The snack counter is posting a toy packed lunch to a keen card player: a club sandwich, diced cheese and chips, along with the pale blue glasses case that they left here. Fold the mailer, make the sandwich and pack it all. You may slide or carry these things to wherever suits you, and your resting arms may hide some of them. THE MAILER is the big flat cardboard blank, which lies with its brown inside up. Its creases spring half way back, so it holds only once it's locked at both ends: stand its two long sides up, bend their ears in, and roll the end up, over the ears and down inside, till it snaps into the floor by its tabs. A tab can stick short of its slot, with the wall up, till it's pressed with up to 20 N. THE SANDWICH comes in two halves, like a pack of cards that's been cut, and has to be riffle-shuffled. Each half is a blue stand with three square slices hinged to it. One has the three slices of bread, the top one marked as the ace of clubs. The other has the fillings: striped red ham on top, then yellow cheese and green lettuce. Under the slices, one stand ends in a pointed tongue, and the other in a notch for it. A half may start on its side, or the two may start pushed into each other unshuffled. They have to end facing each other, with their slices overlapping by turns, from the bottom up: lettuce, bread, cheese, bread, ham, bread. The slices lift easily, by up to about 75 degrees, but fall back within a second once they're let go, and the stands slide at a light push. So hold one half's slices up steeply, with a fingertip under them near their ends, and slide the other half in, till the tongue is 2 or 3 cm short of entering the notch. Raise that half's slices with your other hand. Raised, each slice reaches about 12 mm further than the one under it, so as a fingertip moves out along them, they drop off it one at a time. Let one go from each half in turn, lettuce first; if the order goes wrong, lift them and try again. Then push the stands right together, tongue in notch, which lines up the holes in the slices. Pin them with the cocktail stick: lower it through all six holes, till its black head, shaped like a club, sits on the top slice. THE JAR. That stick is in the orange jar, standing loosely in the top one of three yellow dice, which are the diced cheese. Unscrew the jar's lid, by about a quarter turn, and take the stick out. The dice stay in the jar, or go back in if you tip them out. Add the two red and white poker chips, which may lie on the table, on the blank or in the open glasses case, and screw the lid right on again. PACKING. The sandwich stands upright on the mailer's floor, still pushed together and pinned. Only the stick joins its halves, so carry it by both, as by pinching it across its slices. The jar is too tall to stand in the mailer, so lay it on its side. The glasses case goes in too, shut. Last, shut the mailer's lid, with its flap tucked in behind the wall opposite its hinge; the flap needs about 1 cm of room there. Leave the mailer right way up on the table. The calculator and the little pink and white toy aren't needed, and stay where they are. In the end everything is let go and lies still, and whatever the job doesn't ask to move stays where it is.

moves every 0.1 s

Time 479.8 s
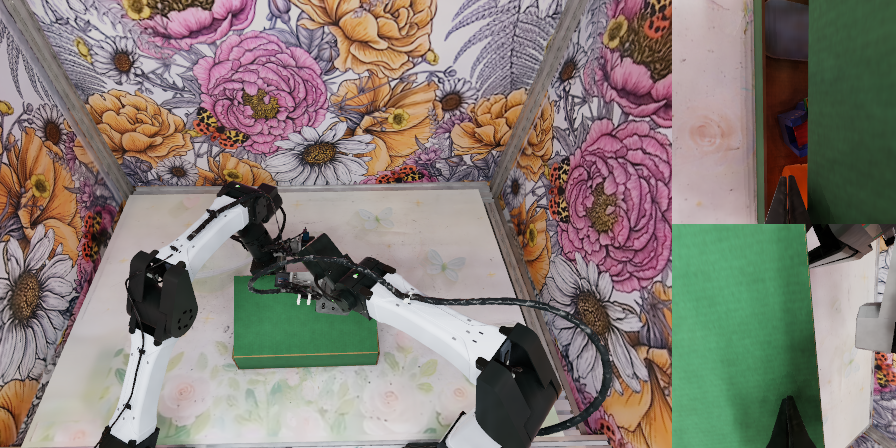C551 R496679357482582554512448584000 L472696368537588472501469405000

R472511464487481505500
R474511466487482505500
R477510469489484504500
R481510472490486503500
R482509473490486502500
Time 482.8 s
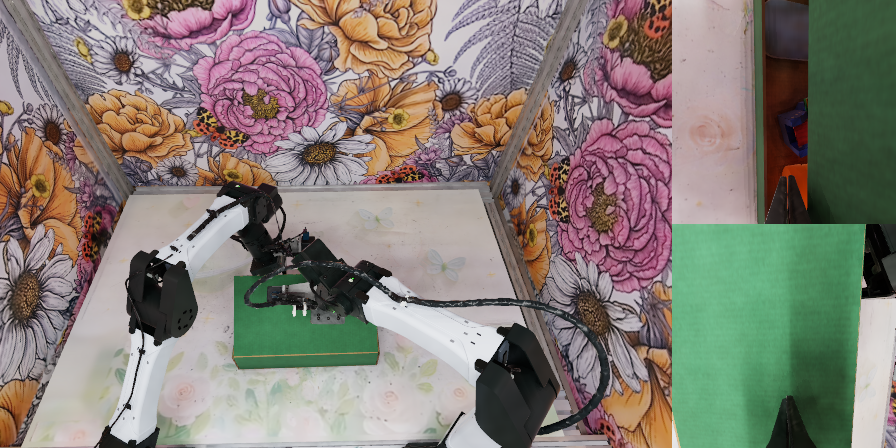C551 R491681350473586543502456590000 L472696368537588472501469405000

R496519497494499499500
R497526498492499497500 L502503502
R498528499492500496500 L505504504
R499527500492500496500 L505504504
R500526501492500496500 L504506502
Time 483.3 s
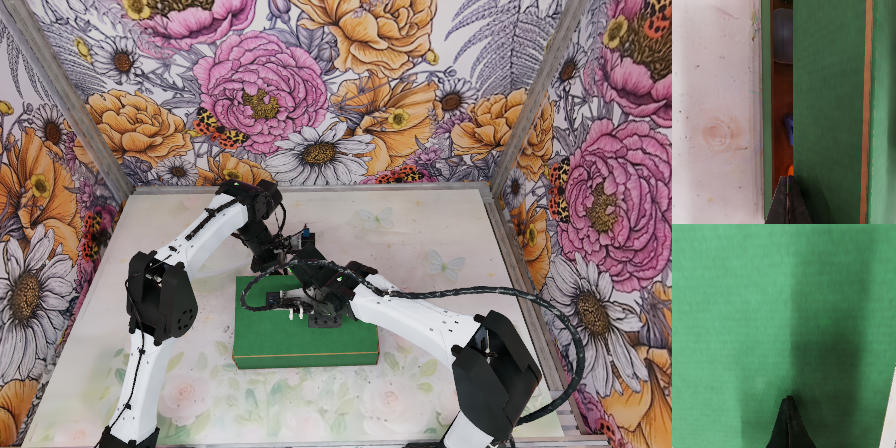C551 R490690350479591537499462592000 L472694370538589475501473404000

R499519500494500498500 L503511497496500502500
R499516500494500499500 L502512496495500502500
R500514500495501499500 L502512495494500502500
R500516501494501498500 L502513494494500502500
R500517500494501499500 L502514494494501501500
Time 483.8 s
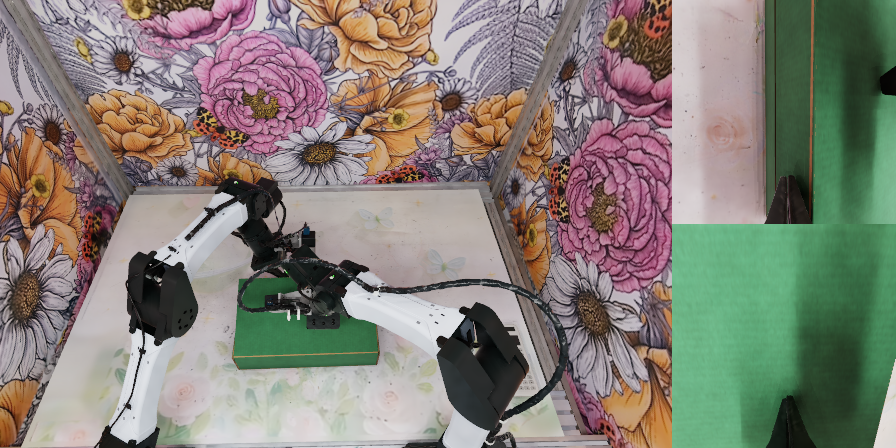C551 R490693350482592534498465594000 L472694370538589476502473404000

R500519501494501499500 L502514495495501501500
R500522502495501499500 L502514494495501501500
R500525503494501498500 L502514494495501501500
R499528504494501498500 L502514494495501501500
R499530504494501498500 L502514494495501501500
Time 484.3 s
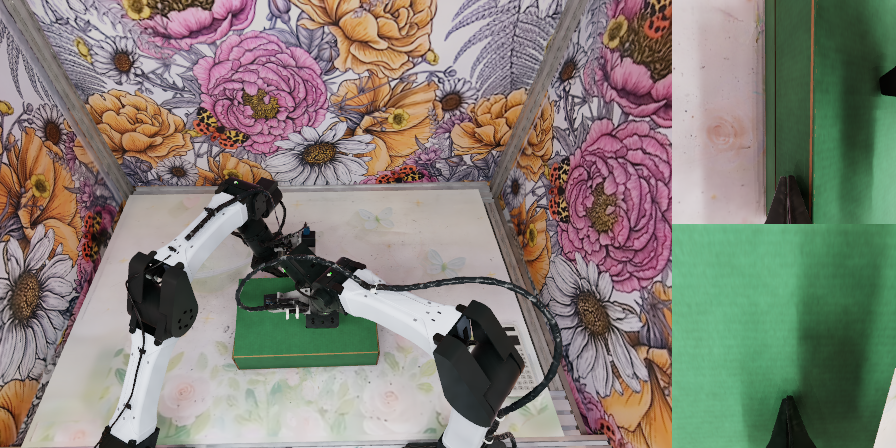C551 R490693350484593533497466594000 L472694370538589476502473404000

R499531505494501499500 L502514494495501501500
R499530504495501499500 L502514494495501501500
R499530504495501499500 L502514494495501501500
R499530504495501499500 L502513494495501501500
R499530504495501499500 L501510494495500501500
